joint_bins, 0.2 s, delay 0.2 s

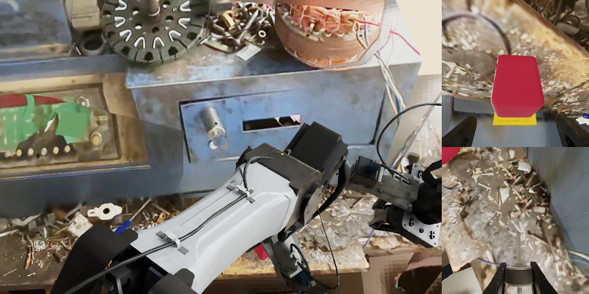R joints -33 96 45 -32 -33 -85, 279 -303 23, 39 40 -83, 79 -61 7, 28. L joints -55 130 101 -51 -26 112, 334 -113 42, 45 13 -88, -27 96 0, 88. Camera -2 -4 712, 57 -13 -81, -30 -95 -6

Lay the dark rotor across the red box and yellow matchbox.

160 91 102 152 141 196 65 133 101 103 112 131 124 243
